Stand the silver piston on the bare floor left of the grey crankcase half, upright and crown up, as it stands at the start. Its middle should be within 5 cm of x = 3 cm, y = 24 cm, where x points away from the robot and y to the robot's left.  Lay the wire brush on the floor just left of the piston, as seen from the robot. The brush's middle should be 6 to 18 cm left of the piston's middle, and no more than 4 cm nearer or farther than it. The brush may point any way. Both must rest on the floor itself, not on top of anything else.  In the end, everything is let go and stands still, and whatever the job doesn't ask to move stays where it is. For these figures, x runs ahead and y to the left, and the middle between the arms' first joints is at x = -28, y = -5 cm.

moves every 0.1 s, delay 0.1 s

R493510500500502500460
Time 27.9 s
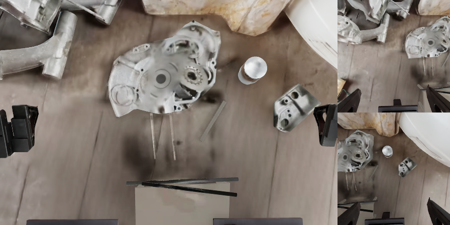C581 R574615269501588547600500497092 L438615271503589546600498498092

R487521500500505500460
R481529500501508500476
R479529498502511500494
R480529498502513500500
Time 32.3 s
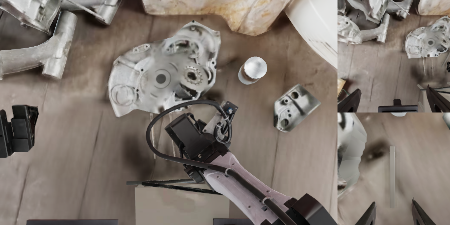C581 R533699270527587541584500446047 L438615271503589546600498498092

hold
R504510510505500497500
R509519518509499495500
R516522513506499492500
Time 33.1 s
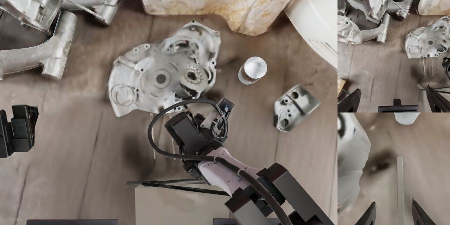C581 R534708278529580552585504447047 L438615271503589546600498498092

R514512505500499495500
R513510503499499495500
R512508502499500496500
R510508502499500496500
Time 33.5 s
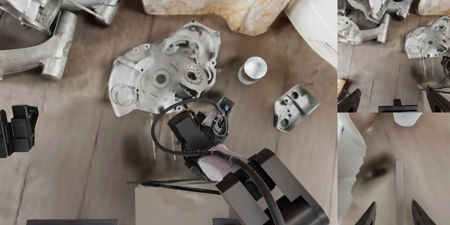C581 R536711280532578554585503447047 L438615271503589546600498498092

R509508502
R509509503
R508506503
R507503503
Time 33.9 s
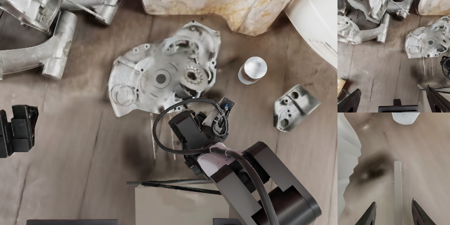C581 R537714280533577554585501447047 L438615271503589546600498498092

R505501503
R504500503
R504500502
R504500502
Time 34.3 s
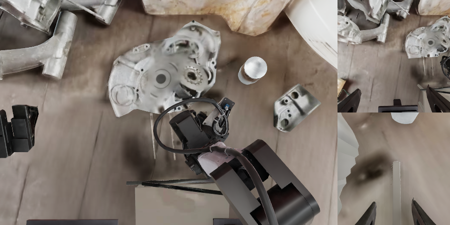C581 R538715280533577554585500447047 L438615271503589546600498498092

R503500502
R502500502
hold
hold
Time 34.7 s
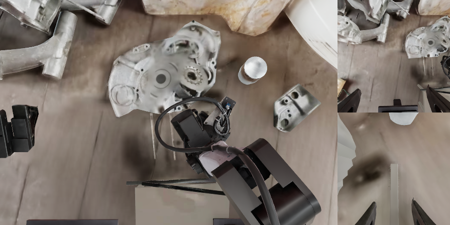C581 R539715280534577553585499447047 L438615271503589546600498498092

hold
hold
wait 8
R500500500500500500460
R500500500501500500460
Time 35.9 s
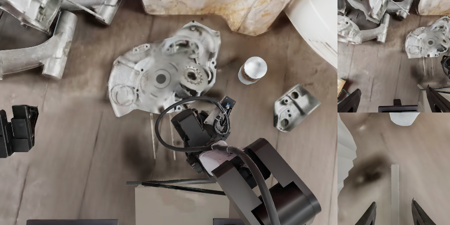C581 R539715281534577554585499447035 L438615271503589546600498498092

R500500500501500500477
R500500499500500500490
R501500498499500500490
R501500498500500500490
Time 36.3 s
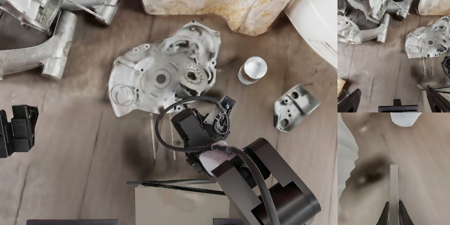C581 R539715281534577554585500447011 L438615271503589546600498498092

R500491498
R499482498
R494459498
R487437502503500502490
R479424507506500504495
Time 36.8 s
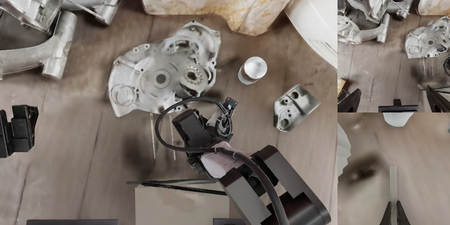C581 R541710278537579549585493447003 L438615271503589546600498498092

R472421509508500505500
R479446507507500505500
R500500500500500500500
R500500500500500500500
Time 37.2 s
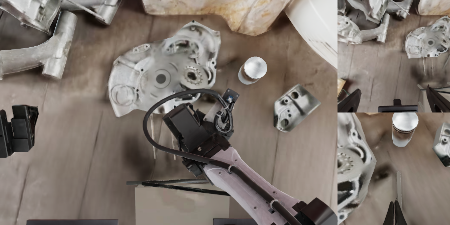C581 R535690280535578552585497448000 L438615271503589546600498498092

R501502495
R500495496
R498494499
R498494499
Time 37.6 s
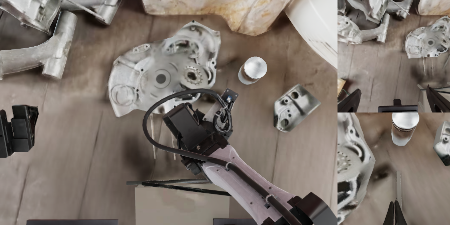C581 R536692279536578551585495448000 L438615271503589546600498498092

R503508498502499501540
R508522498503498502540
R514534494501497500529
R518541489496498498507
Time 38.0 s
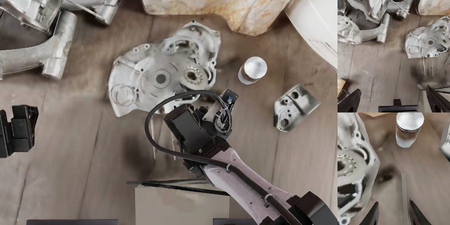C581 R535693281533576557585502448041 L438615271503589546600498498092

R514541488494498497500
R510535490495498498500
R507530491496497499500
R507526490496498499500
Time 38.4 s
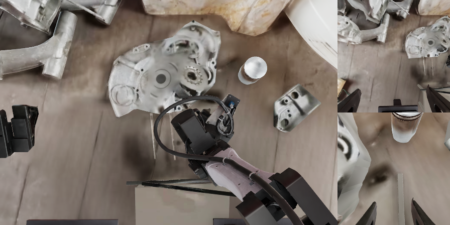C581 R538703281533575557586502449046 L438615271503589546600498498092

R507524490495498499500
R506521490495498499500
R505517491495499500500
R504517491496499500500
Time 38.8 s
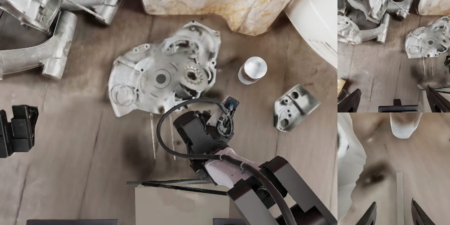C581 R539707280533575558586501449046 L438615271503589546600498498092

R503517492497499501500
R504519491497499501500
R505518490496499501500
R505515490495499500500
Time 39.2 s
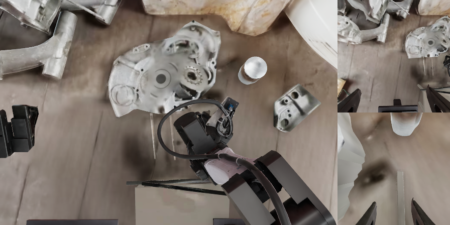C581 R539710281532575559586503450046 L438615271503589546600498498092

R504512491495499500500
R503510492496499500500
R503510492496499500500
R503510492496499500500
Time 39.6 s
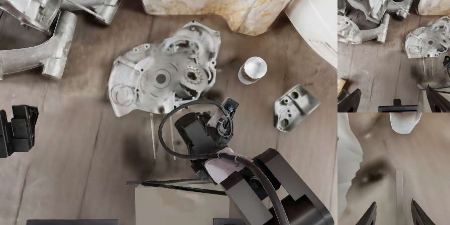C581 R539711280531575558586503450046 L438615271503589546600498498092

R503508493497499500500
R502505496
R500502498
hold
